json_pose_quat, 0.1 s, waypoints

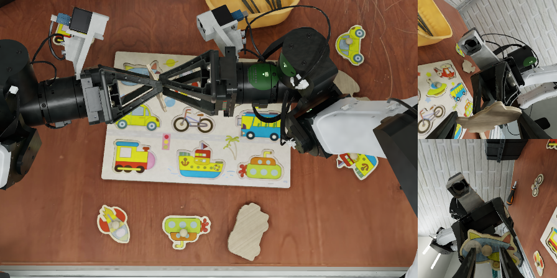R 289 53 160, -2 100 0, 1 0 -100, 29. L 287 79 161, 23 -97 -12, -46 -21 86, 68. Camera -2 5 850, 30 -1 -96, 0 -100 1
{"right": {"position": [0.289, 0.053, 0.160], "rotation": [0.707, -0.707, -0.011, 0.006], "gripper": 0.029}, "left": {"position": [0.287, 0.079, 0.161], "rotation": [0.617, 0.739, -0.109, 0.246], "gripper": 0.068}}

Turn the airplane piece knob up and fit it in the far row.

{"right": {"position": [0.294, 0.057, 0.163], "rotation": [0.708, -0.706, -0.010, -0.004], "gripper": 0.030}, "left": {"position": [0.288, 0.080, 0.161], "rotation": [0.616, 0.740, -0.110, 0.245], "gripper": 0.027}}
